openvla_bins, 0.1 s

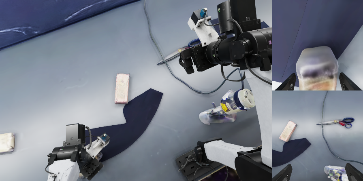R 180 -105 569, -22 -9 97, 91 -38 17, 95. L -182 274 726, 0 40 92, 74 62 -27, 78. Camera 801, 0 -39 -92

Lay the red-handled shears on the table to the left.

127 123 135 130 133 139 255 128 125 121 128 128 128 212
